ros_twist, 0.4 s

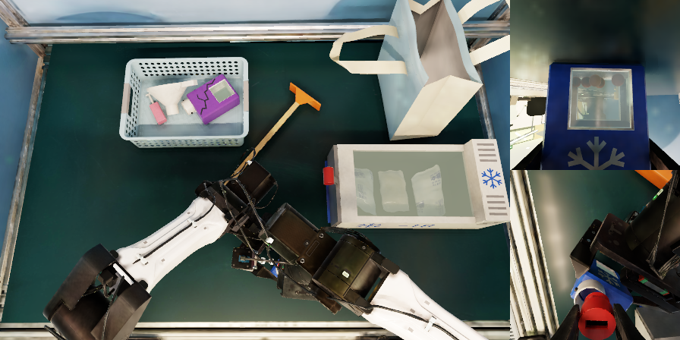R 178 -52 160, 5 25 -97, 99 -11 2, 30. L 192 -56 76, -50 -65 -57, 80 -60 -2, 81. Camera 150 -1 853, 29 1 -96, 0 -100 -1

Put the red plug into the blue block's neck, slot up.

right_twist: {linear: {x: 0.010, y: 0.000, z: -0.001}, angular: {x: -0.02, y: 0.03, z: 0.00}}
right_gripper: {position: 0.000}
left_twist: {linear: {x: 0.000, y: 0.000, z: 0.000}, angular: {x: 0.00, y: 0.00, z: 0.00}}
left_gripper: {position: 0.039}
